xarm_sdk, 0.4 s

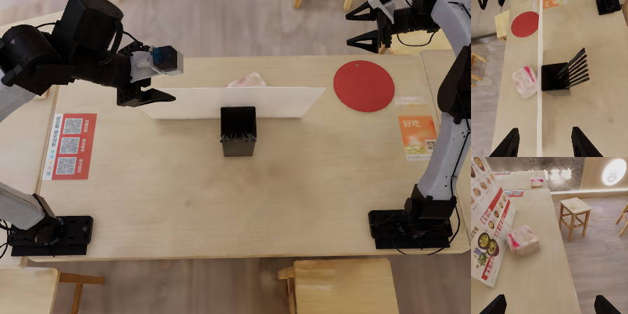R 456 -311 199, 10 94 -34, 99 -10 0, 79. L 206 112 341, 18 -70 -70, -97 0 -25, 49. Camera -187 -6 940, 38 -1 -93, -2 -100 0
right.set_servo_cartesian([456.1, -310.7, 199.2, 179.8, -70.4, 84.2])
right.set_gripper_position(713)
left.set_servo_cartesian([206.5, 112.5, 341.4, -160.1, -42.3, -103.5])
left.set_gripper_position(443)

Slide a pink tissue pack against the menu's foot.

right.set_servo_cartesian([456.2, -310.7, 199.2, 179.7, -70.3, 84.4])
right.set_gripper_position(720)
left.set_servo_cartesian([208.6, 112.2, 334.1, -161.9, -42.1, -102.3])
left.set_gripper_position(446)
